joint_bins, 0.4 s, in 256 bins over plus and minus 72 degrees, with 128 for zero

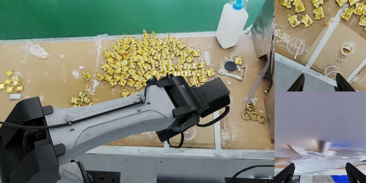R joints -97 94 82 -85 -57 -102, 111 -535 233, 84 -3 -54, 0 -100 5, 95. L joints -62 97 69 -61 -9 -92, 167 -2 85, 15 7 -99, 50 -87 2, 57. Camera 1 3 696, 39 14 -91, 5 -99 -13

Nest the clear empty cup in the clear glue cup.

128 128 128 128 128 128 255 139 119 111 137 128 138 157
